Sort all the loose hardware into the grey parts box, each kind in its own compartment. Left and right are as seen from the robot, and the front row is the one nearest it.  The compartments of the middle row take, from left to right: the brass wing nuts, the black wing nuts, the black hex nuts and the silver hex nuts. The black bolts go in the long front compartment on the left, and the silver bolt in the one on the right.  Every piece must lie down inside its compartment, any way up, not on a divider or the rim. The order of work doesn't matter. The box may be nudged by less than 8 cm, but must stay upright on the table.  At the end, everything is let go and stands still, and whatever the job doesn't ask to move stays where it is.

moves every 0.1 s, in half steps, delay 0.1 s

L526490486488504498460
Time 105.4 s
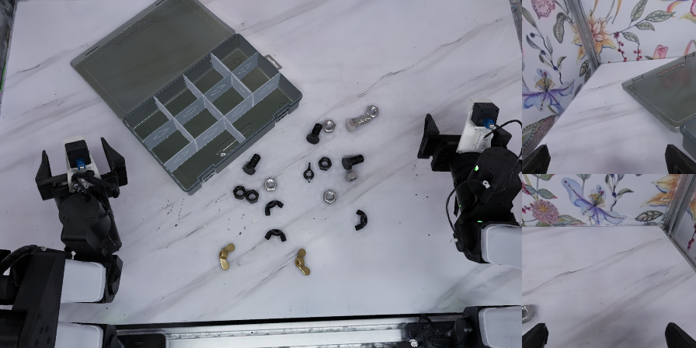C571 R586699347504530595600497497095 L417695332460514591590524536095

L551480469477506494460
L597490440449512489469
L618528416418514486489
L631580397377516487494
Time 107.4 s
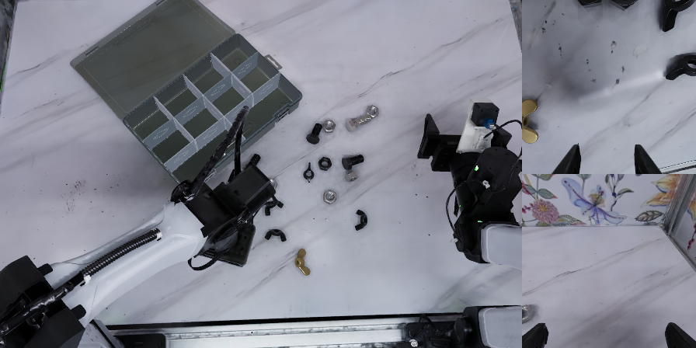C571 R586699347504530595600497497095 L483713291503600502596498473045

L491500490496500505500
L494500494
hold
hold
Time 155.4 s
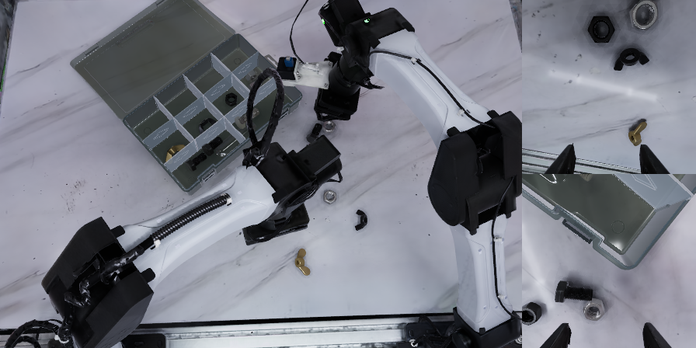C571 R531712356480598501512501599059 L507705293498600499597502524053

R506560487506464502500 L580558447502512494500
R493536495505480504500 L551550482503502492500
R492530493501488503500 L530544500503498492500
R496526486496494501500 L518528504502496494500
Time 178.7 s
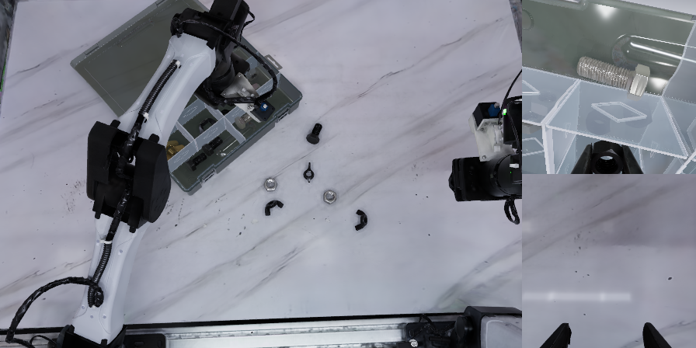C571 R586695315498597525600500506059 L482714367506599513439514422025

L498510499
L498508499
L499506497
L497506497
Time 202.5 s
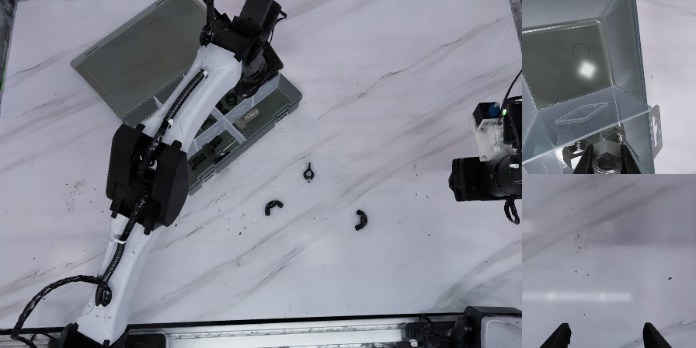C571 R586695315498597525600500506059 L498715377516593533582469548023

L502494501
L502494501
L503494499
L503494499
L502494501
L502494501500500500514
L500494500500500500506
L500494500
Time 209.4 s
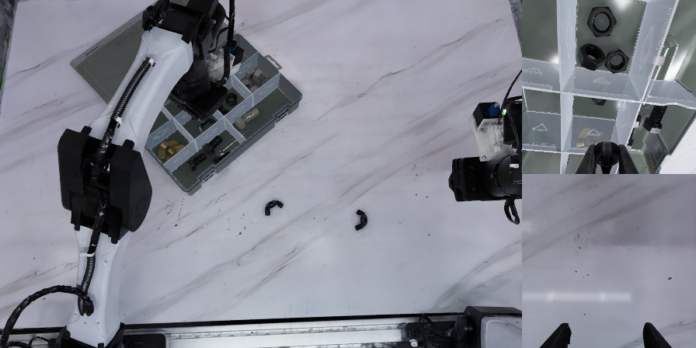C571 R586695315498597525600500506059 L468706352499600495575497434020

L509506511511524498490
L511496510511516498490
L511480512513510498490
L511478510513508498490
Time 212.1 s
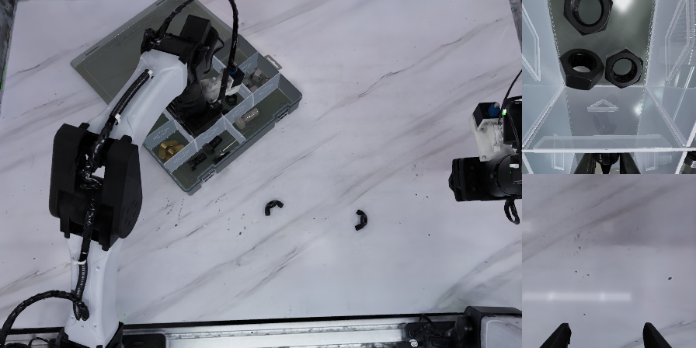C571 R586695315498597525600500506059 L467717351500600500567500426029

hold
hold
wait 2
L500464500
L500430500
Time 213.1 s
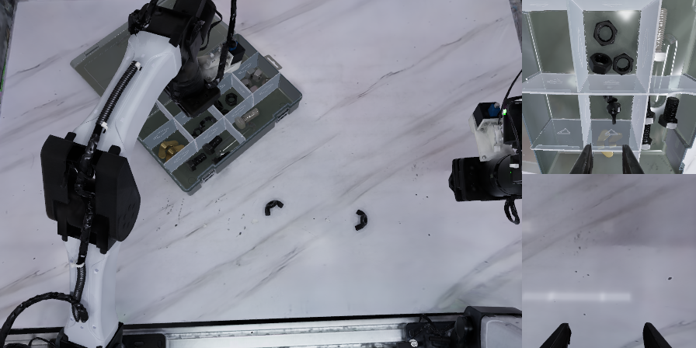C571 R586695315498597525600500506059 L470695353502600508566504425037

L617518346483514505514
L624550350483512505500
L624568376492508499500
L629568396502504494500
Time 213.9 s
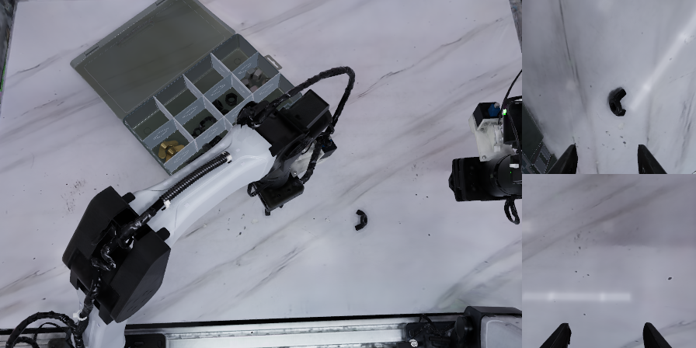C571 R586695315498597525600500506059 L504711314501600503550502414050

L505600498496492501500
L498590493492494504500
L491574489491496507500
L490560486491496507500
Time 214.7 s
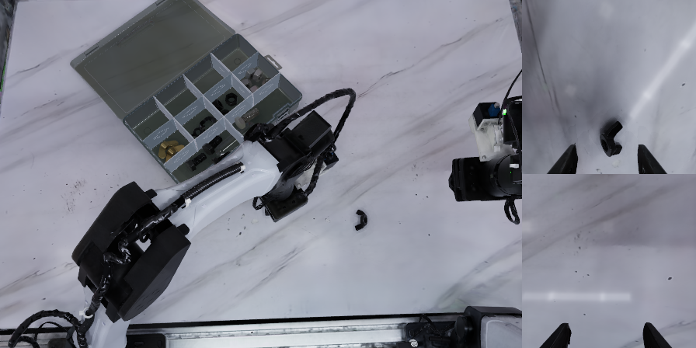C571 R586695315498597525600500506059 L506718315503600504552502415050

L487542483489496507500
L493526489494498504500
L498508495
hold
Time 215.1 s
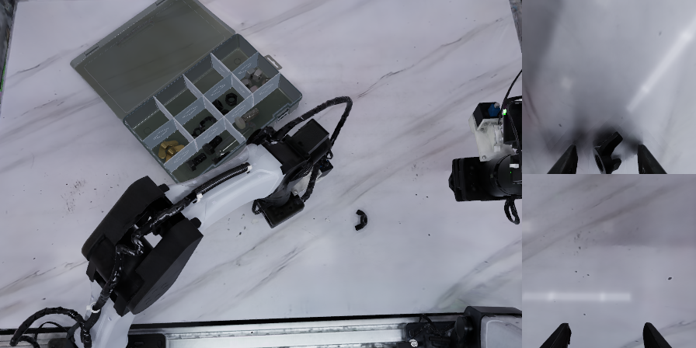C571 R586695315498597525600500506059 L504724313499600500553501415050

L503496499
hold
hold
L501498498500500500460
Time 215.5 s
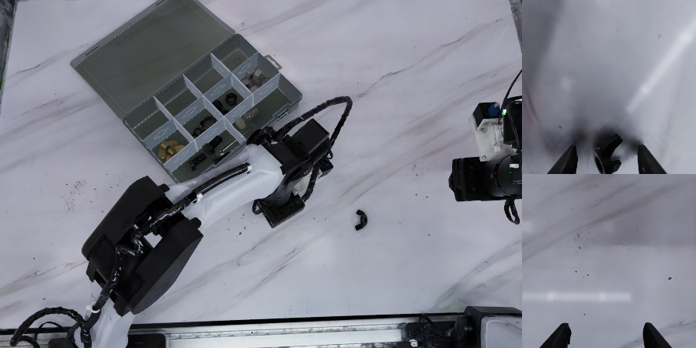C571 R586695315498597525600500506059 L504724313499600500553501415050

L500498500500500500460
L500498500500500500467
L500498500500500500484
L502498501500500500484
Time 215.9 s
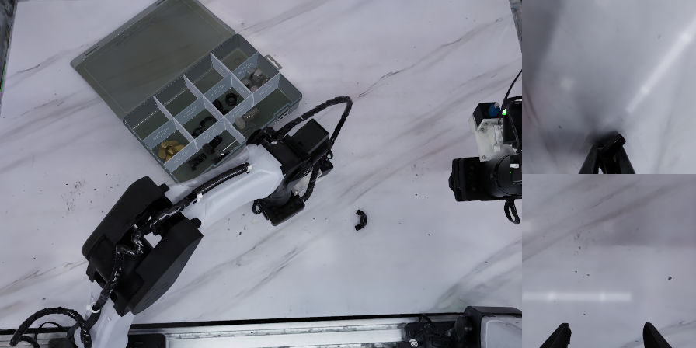C571 R586695315498597525600500506059 L504724313499600500553501415016

L502498501500500500484
hold
L502496501
R472490495497502501492 L502494501
R445480487493506502492 L502494501
R395492474485514501495 L502462501
R366506466478522503500 L502430501
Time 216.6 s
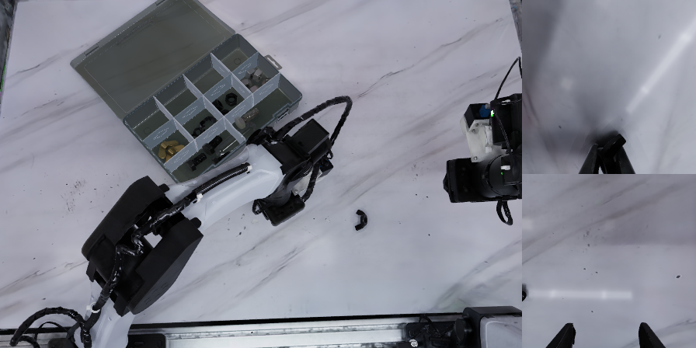C571 R574693313497597522600501508052 L504723313498600499553500415016

R352546463472532503500 L486386523503498499490
R358572470469542504500 L469354542506494496490
R376592478474546502500 L431366578506490496490
R386602492482544504500 L397394602505490498490
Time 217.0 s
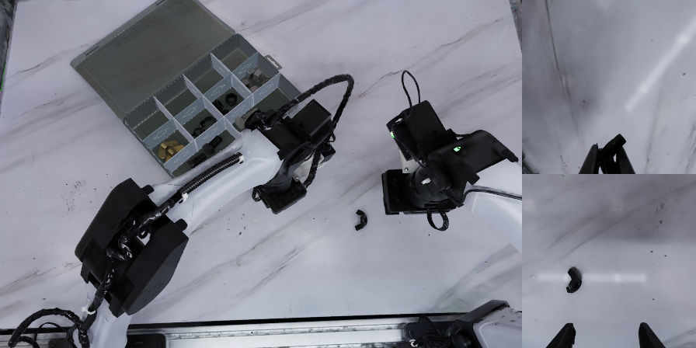C571 R554704307499600506600500501052 L502707320501600502557501418016

R425596502492536506500 L376432614504490501490
R461592503496526505500 L374456613503492503490
R491574495497518501500 L384474616503496503490
R501560490494510498500 L389490618501498503490
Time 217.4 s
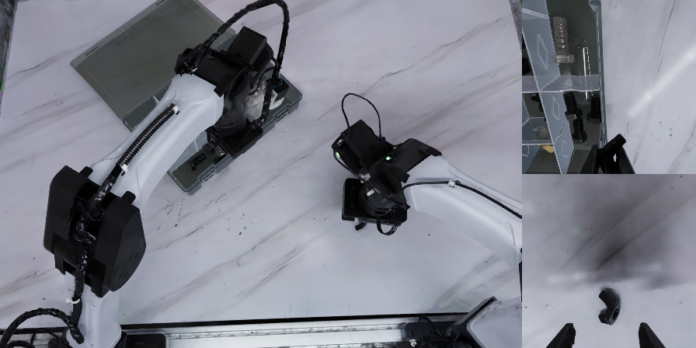C571 R546718306500600502599500488052 L482697340503600507567503426016

R503536492494506498500 L415536604504502501490
R502522494 L441572585508504501490
R503512492 L472592545504506499490
R506512489 L493596525504508501490
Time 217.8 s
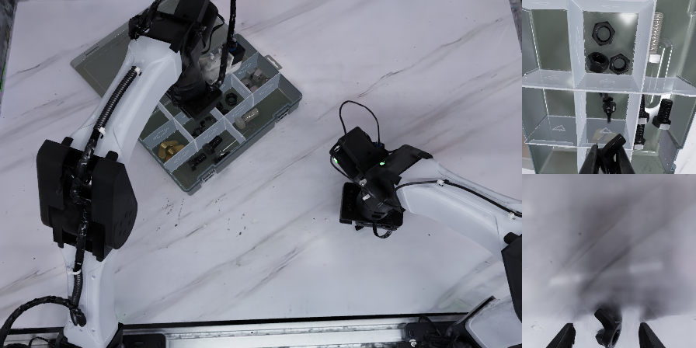C571 R545721307500600502599501487052 L468707354502600507570504429016

R506512487494502498500 L495578513502508501490
R506512487494502498500 L494558511500508500490
R506510489494502498500 L498534512502506501490
R505508493 L499520510
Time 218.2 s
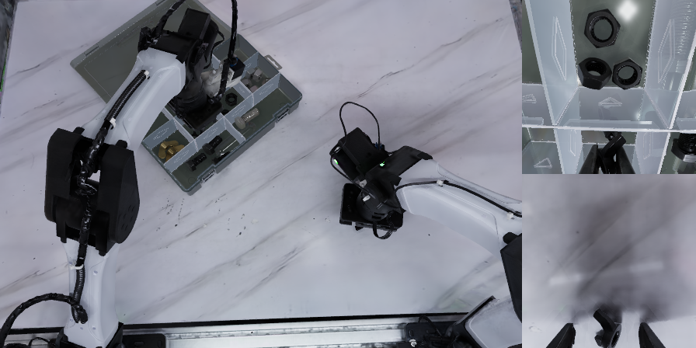C571 R545722306500600501599500486052 L468714354502600506568503427016

R502504494 L498514506
R501502496 L495514502
L495514502
L496514501
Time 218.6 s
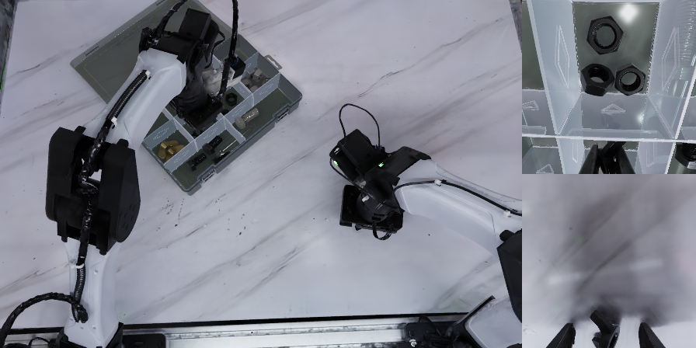C571 R546722306500600500599500486052 L469714354502600507568504427016

L496512501
L496510501
L496506501
hold
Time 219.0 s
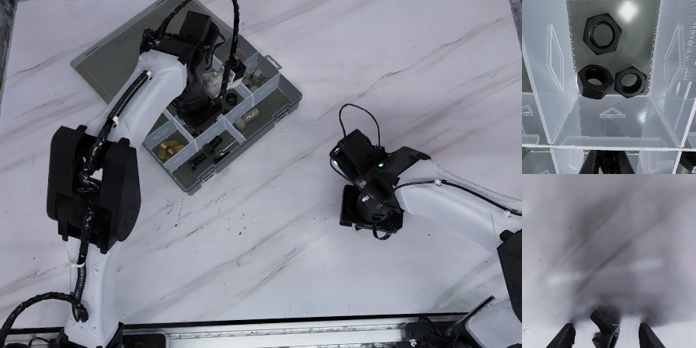C571 R546722306500600500599500486052 L468716354502600506567504426016

hold
hold
hold
R500500500500500500460 L500498500500500500514
R500500500500500500460 L500498500500500500507
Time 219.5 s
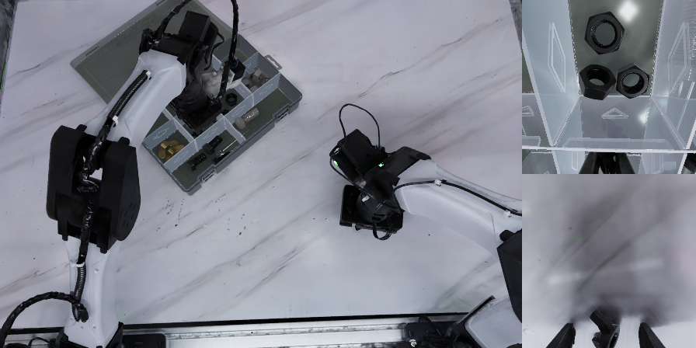C571 R546722306500600500599500486034 L468716355502600506567504426017

R500500500500500500467 L500498500500500500505
R500500500500500500485
R500500500500500500486
R500500500500500500486
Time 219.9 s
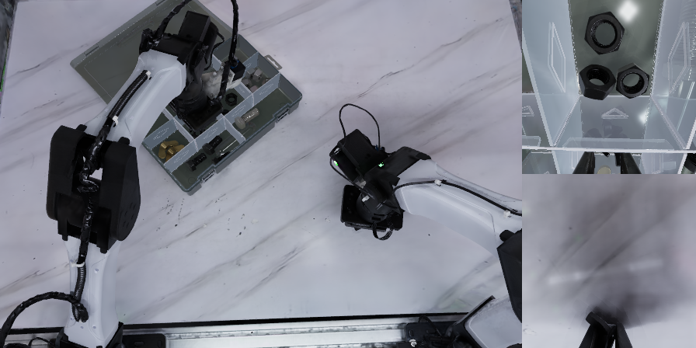C571 R546722306500600500599500486015 L468716355502600506567504426023

hold
R500498500 L500464500
L500428500
L475394474503488497500
R499496502 L450376449508474496500
R499462502 L413394402511452493537
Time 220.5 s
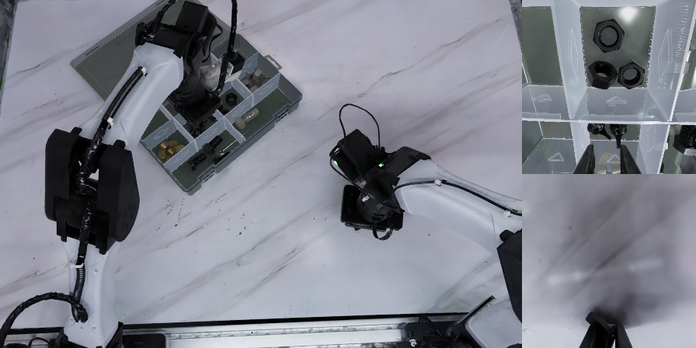C571 R546722305500600500599500486015 L463706350502600507571503430031

R499428502 L395408381516432491537
R462398525508486503490 L388434377521418488520
R421378551517474506490 L391450392528408486500
R384398572525456507490 L392462401530408487500
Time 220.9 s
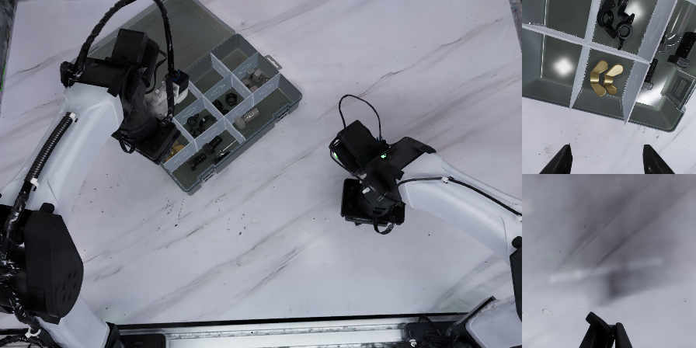C571 R537708311496600505600504491015 L444697326502599511593503463059

R368432575527444503490 L392466401530410487500
R369464579530434498490 L404472418527428490500
R366470587537428498490 L418482431523444493500
R358460599545422505490 L450498461517466495500
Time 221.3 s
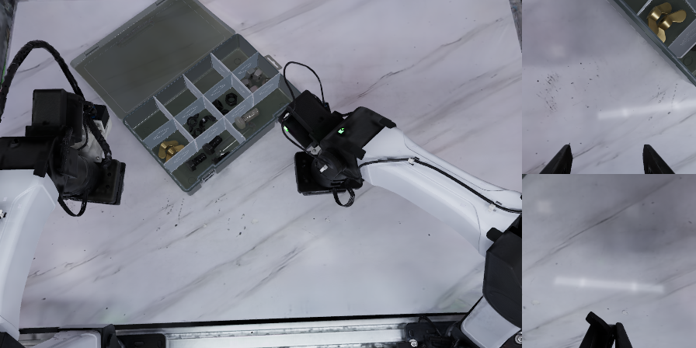C571 R518704321492599513598506519015 L429694311499598521600501497059

R346452608550416509490 L475510481510482497500
R341450612554414510490 L492508499507494498500
R336450613554414510490 L499500508509496499500
R335454610552418509490 L501492511511498499500
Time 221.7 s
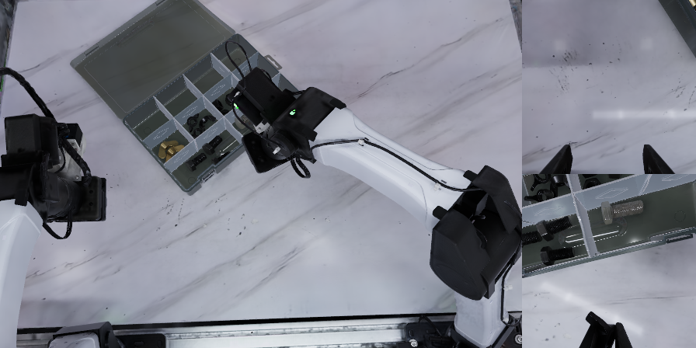C571 R495700336478594527583503556015 L425696307498598521600501504059

R332454607549422511490 L501492511509498499500
R349484594547432512490 L501490509509498499500
R366516576542440513490 L501490509509498499500
R412550539529456508490 L502492507507498498500
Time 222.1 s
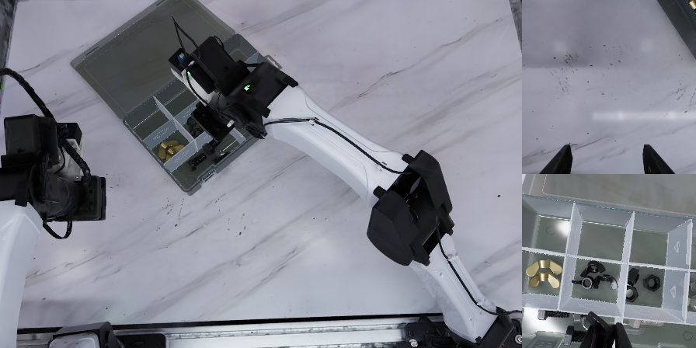C571 R473700352464586536561493579015 L425696307498597523600501504059

R438558521521470507490 L502494505
R456538506514482507490
R458522500512488508490
R461506503509492510490
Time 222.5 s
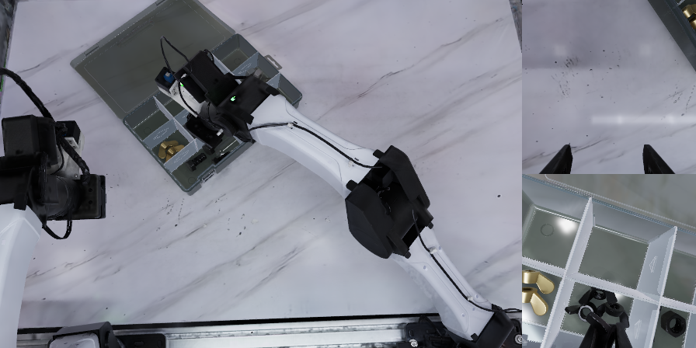C571 R469711353462585535552489584015 L425695308498597525600500505059

R470502502508494507490
R478500503506494506490
R480498502507494505490
R480498502505494504490
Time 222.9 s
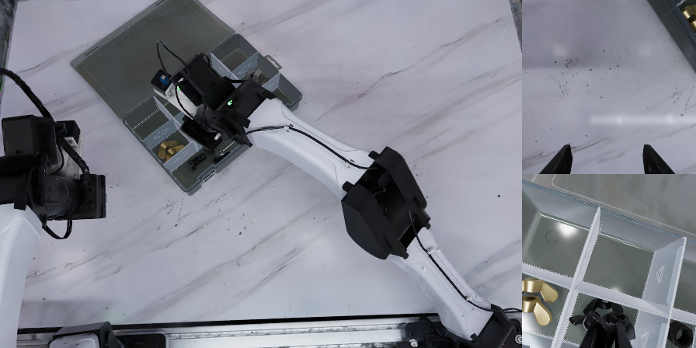C571 R467712353460585536552489585015 L425695308498597525600500505059

R482498502505494504490
R482498502505496504490
R487496502503496503490
R491494501
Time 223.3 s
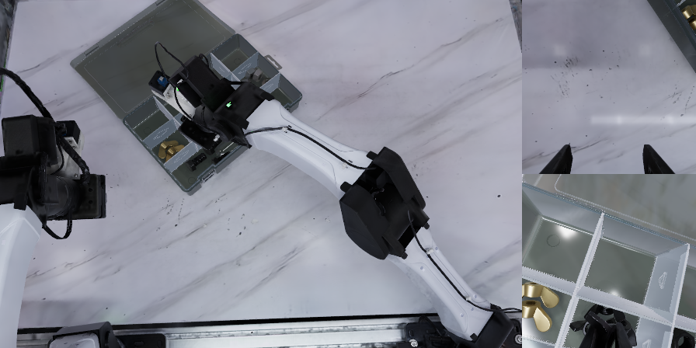C571 R466712353459584536550488585015 L425695308498597525600500505059

R496494501
R497494501
R497494501
R498494499
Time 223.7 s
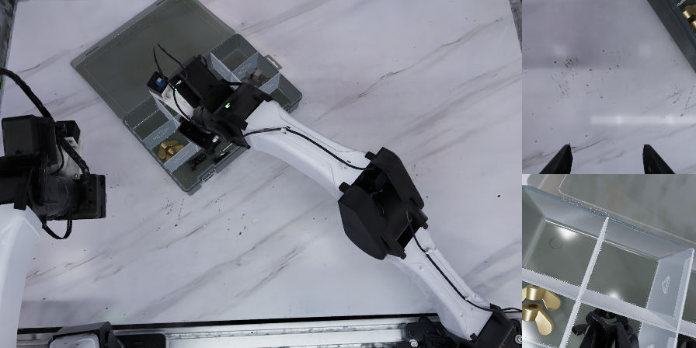C571 R465713353458583536550488586015 L425695308498597525600500505059

R500494500
R502492501
R502494501
R502494501
R502494501
R502494501
R502494501500502500514
R502494501500502500507
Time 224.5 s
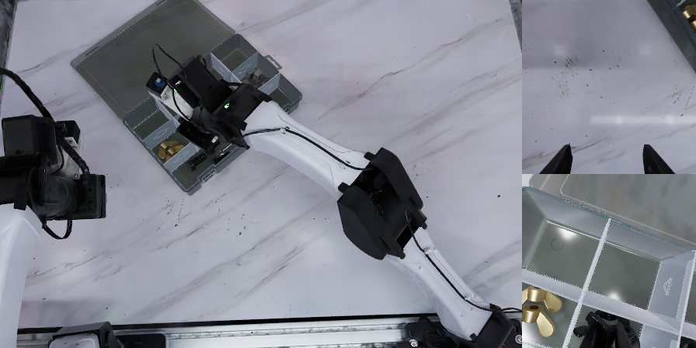C571 R465713353458583536549488586015 L425695308498597525600500505059

R502494501500502500505
hold
R502496501
hold
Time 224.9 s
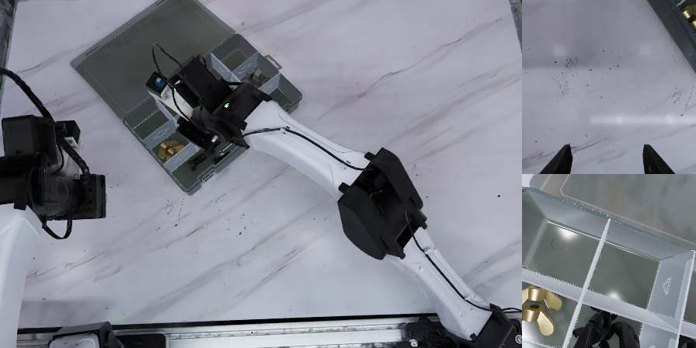C571 R465712353458583536549488586021 L425695308498597525600500505059

R501496503
R502460501
R502424501
R542404489499508502539
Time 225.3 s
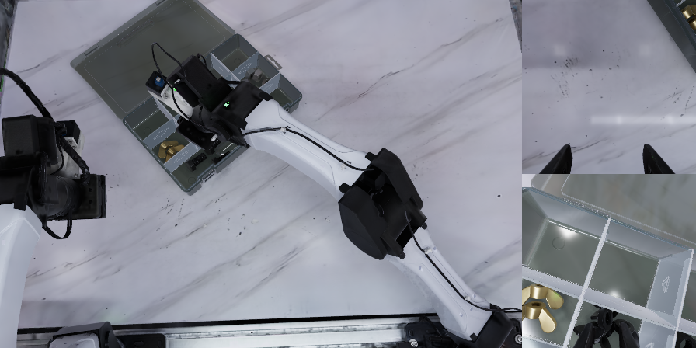C571 R465707353458583536550488586021 L425695308498597525600500505059

R587410475494516500539
R645454453486526493521
R665456458490534499500
R679466467493544502500
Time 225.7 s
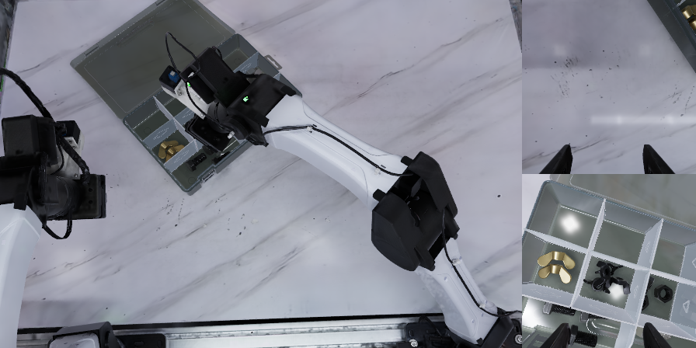C571 R481699344464588532555492583059 L425695308498597525600500505059

R674472474494550504500
R668480473494554506500
R667486469492556504500
R671490466489556502500
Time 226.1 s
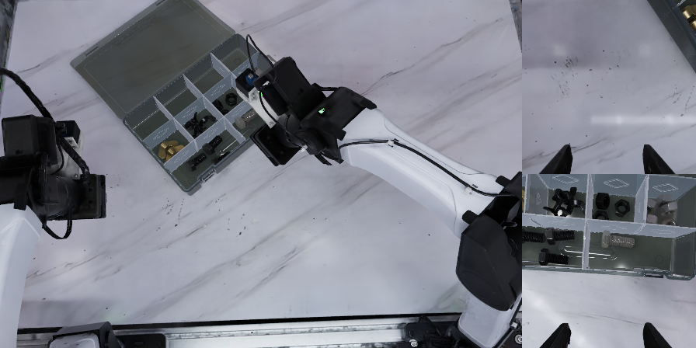C571 R510695336473590535575496567059 L425695308498597525600500505059

R674492461487558500500
R679498454484558497500
R684506445480556495500
R686510440479552493500
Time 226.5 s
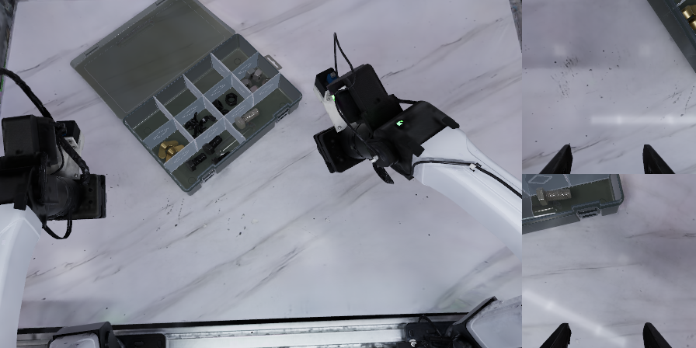C571 R541691330484592536592501538059 L425695308498597525600500505059

R685514435477550492500
R683514430477544492500
R680516427477538494500
R656520429479526495500
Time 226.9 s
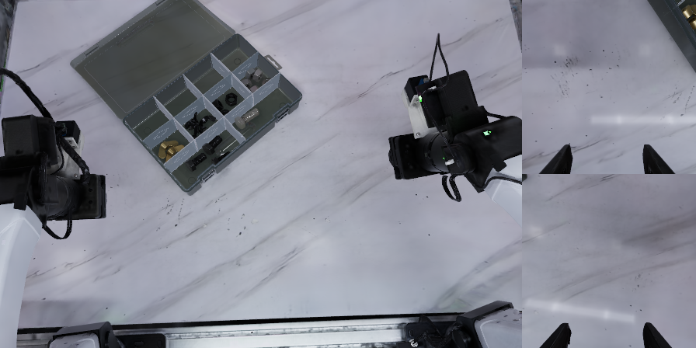C571 R569690324495594534599501513059 L425695308498597525600500505059

R629524434480514495500
R577534448484500497500
R541542461485494499500
R514536473489490501500
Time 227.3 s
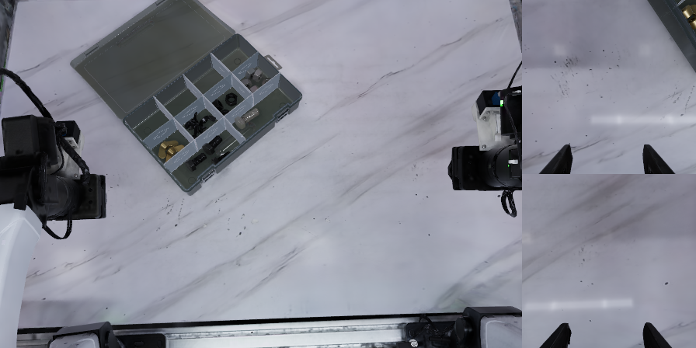C571 R586691318501596529600499501059 L425695308498597525600500505059

R502526482493490502500
R499518489495492502500
R499516489496494501500
R501514490
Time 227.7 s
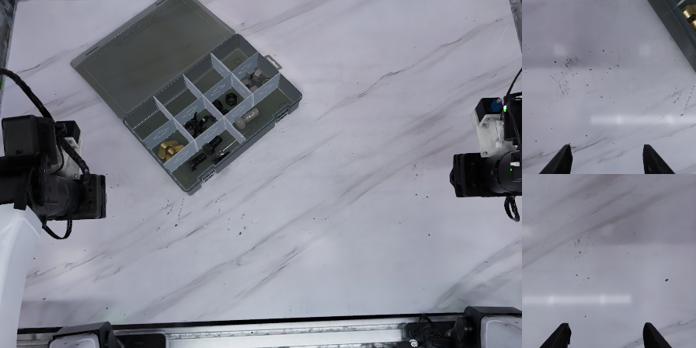C571 R586693317499596527600499504059 L425695308498597525600500505059

R501514490
R501512492
R499508496
R498504499
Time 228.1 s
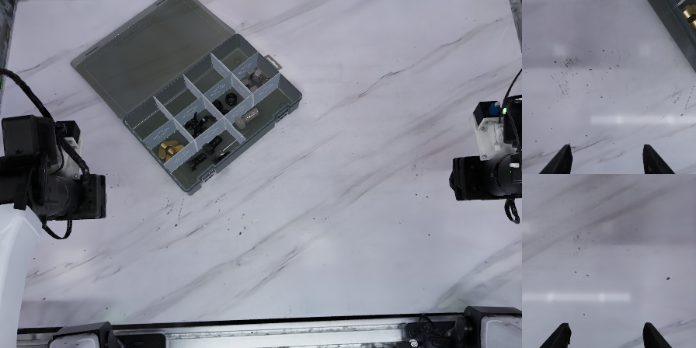C571 R586694315499597525600499506059 L425695308498597525600500505059

hold
hold
hold
hold
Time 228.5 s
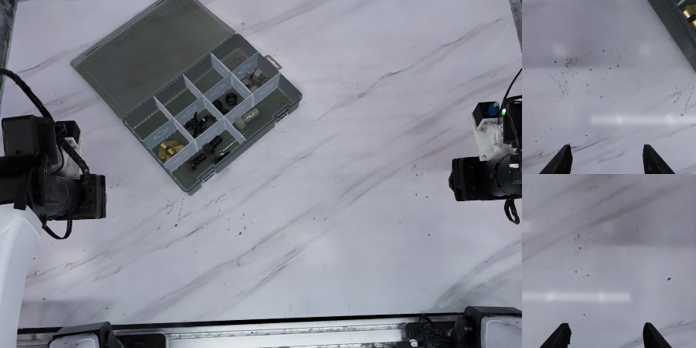C571 R586694316499597526600500506059 L425695308498597525600500505059

hold
hold
hold
hold
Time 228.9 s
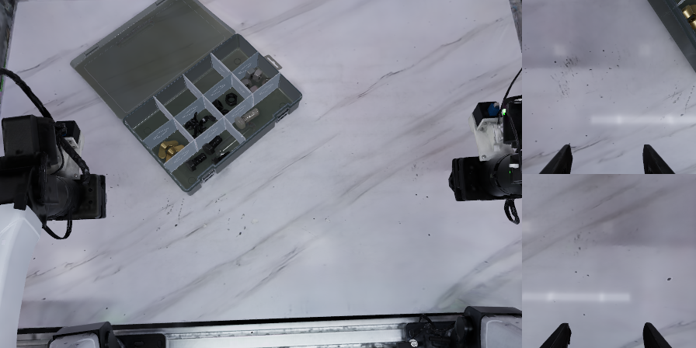C571 R586694315499597526600500506059 L425695308498597525600500505059

hold
hold
hold
hold
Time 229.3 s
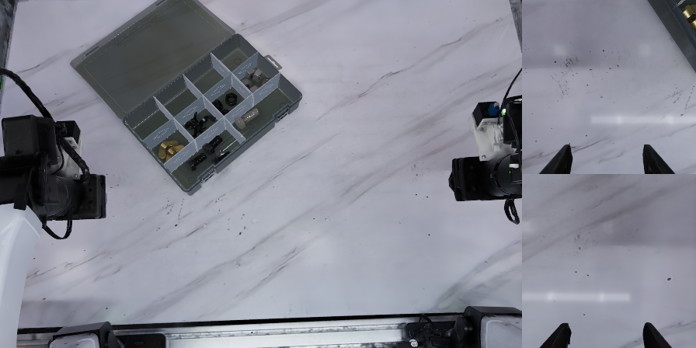C571 R586694315499597526600500506059 L425695308498597525600500505059

done
